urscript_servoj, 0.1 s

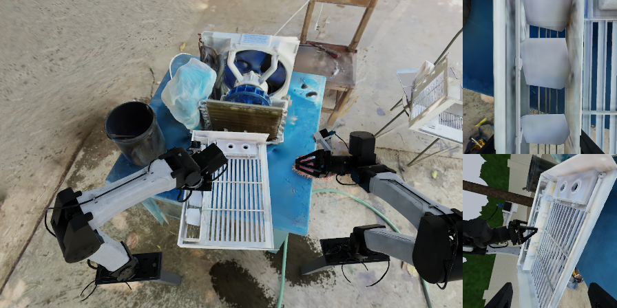R joints 3 67 30 -1 -72 38, 243 -201 187, 20 96 -19, 22 -23 -95, 71. L joints -56 95 80 -67 -19 -49, 229 135 149, 35 7 -93, -8 -99 -11, 61. Camera -110 24 882, 51 -1 -86, -7 -100 -3
servoj([0.0532, 1.1769, 0.5317, -0.0178, -1.2528, 0.6680]) # right
rq_move(63) # right
servoj([-0.9818, 1.6505, 1.3953, -1.1749, -0.3326, -0.8603]) # left
rq_move(91) # left

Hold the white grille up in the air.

servoj([0.1042, 1.2304, 0.4931, 0.2088, -1.3183, 0.8820]) # right
rq_move(65) # right
servoj([-0.9795, 1.5668, 1.5162, -1.2819, -0.3486, -0.9216]) # left
rq_move(202) # left
